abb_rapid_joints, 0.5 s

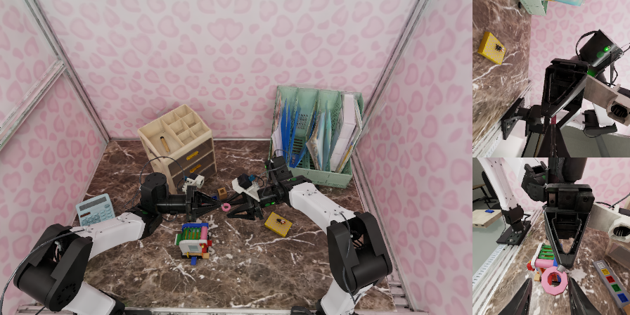R joints 22 98 66 -31 -73 -53, 273 -27 209, -22 94 -26, 97 19 -14, 43. L joints -24 90 42 34 61 -84, 285 16 215, 7 -99 -12, 14 -11 98, 3. Camera -103 -57 912, 63 2 -77, 1 -100 -1
T_ROB_R: MoveAbsJ [21.8,97.8,66.5,-30.6,-73.0,-52.5], vmax, fine, tool0;
T_ROB_R: g_MoveTo 42.5;
T_ROB_L: MoveAbsJ [-23.8,89.9,41.8,33.9,60.7,-84.5], vmax, fine, tool0;
T_ROB_L: g_MoveTo 2.7;

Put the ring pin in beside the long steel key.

T_ROB_R: MoveAbsJ [22.2,96.8,66.1,-26.8,-71.8,-50.3], vmax, fine, tool0;
T_ROB_R: g_MoveTo 43.2;
T_ROB_L: g_MoveTo 0.0;
